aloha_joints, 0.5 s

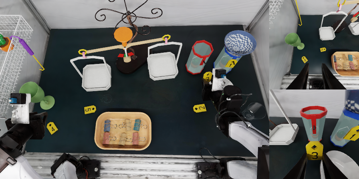R joints 3 79 22 34 -5 0, 373 -267 112, 91 15 -39, 15 -99 -3, 35. L joints 51 45 68 -81 33 42, 167 366 279, 71 -1 -71, -1 -100 0, 30. Camera 9 0 876, 39 7 -92, 2 -100 -7
[0.890, 0.793, 1.191, -1.419, 0.582, 0.732, 0.34, 0.061, 1.375, 0.378, 0.594, -0.086, -0.003, 0.40]

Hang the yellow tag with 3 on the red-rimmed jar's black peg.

[0.890, 0.793, 1.191, -1.419, 0.582, 0.732, 0.34, 0.062, 1.373, 0.411, 0.642, -0.081, -0.011, 0.32]
